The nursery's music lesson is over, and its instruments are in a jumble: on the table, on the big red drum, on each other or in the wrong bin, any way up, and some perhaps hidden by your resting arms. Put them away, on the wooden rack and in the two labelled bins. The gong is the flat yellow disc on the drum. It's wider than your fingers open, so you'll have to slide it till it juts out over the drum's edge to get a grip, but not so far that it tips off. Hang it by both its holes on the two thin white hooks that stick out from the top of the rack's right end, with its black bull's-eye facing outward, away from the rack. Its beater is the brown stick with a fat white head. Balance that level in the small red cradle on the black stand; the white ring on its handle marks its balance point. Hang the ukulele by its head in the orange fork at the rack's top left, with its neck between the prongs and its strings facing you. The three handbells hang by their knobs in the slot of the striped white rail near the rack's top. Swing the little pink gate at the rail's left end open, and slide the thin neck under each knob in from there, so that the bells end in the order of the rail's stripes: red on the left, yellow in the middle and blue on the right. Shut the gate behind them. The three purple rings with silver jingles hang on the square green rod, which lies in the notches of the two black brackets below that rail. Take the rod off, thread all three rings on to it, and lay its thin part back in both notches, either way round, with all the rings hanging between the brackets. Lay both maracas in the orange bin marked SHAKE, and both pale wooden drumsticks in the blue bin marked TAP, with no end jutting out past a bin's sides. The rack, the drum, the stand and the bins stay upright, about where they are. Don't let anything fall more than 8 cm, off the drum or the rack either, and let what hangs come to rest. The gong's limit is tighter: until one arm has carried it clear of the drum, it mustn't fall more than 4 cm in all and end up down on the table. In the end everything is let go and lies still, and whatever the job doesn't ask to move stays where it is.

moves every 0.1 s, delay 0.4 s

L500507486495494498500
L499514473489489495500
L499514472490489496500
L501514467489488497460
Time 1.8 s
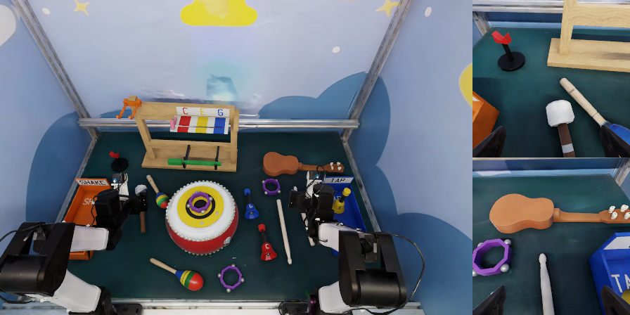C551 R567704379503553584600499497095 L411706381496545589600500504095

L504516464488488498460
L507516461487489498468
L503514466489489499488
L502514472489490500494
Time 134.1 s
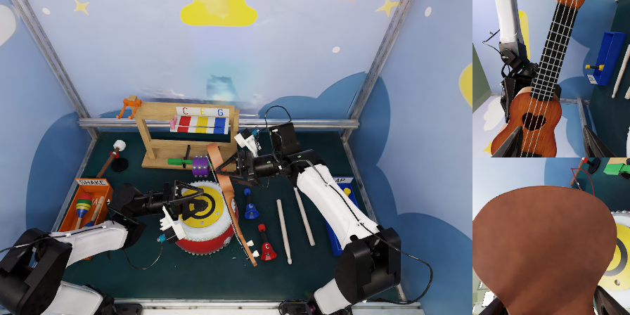C551 R494648357406534501532588534081 L484657344599489507511599502060

R501502501 L507491494511498500500
L506490494509499500500
L505491496506499500500
L504492498503499500500
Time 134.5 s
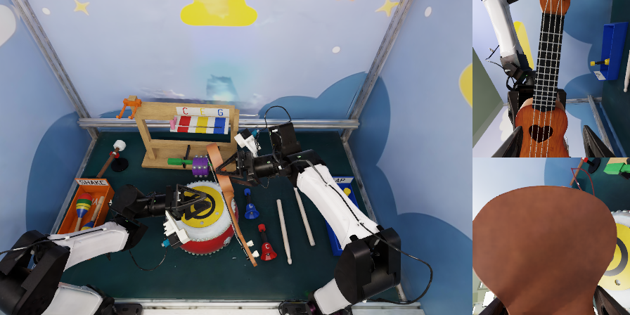C551 R494648356406534501532588534081 L486656342599488506510598519060

L503492499
L503492499
L503492498
L502491498
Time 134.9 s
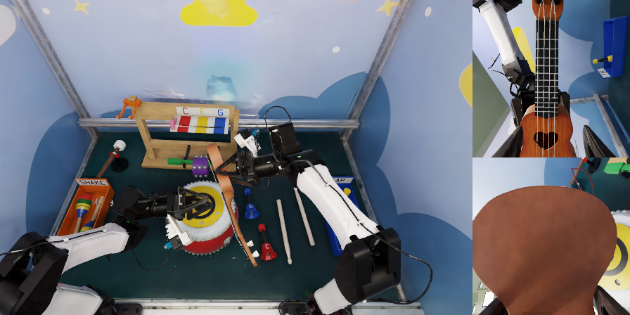C551 R494648356406534501532588534081 L487656340599488505510596527060

L502492499
L501495500
hold
hold
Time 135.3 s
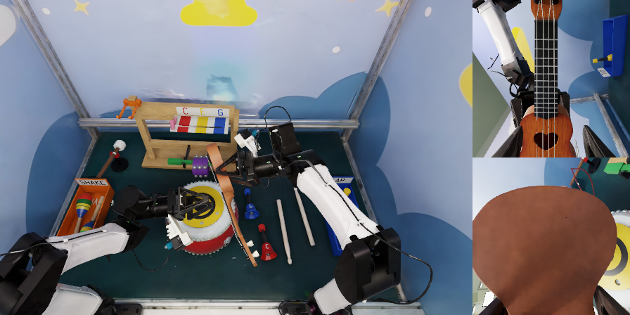C551 R494648356406534501532588534081 L487655340599489505510596528060

hold
hold
hold
L508499502500498500500
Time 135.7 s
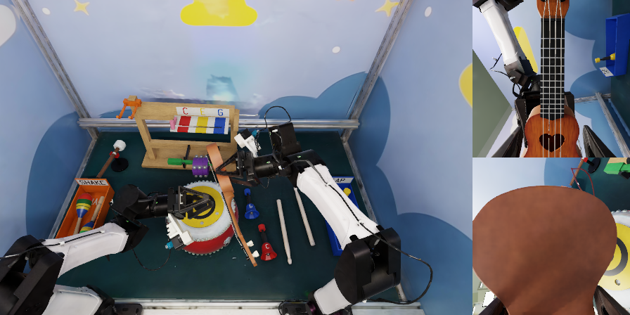C551 R494648356406534501532588534081 L487654340599488506510595528060

L516499504500497501500
L522498504500497501500
L521498506500497501500
L517503507499497501500
L514505507498497502500
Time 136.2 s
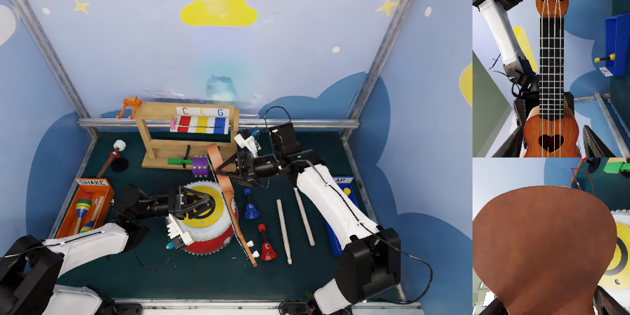C551 R494648356406534501532588534081 L489653340599488506510596528060

L512505506
L511503505499499501500
L508504505
L508505505
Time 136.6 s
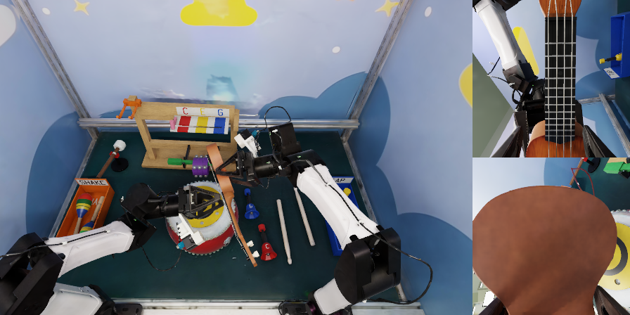C551 R494648356406534501532588534081 L495651339599488506510595530060

L508504504
L510503503
L508503503
L505504503
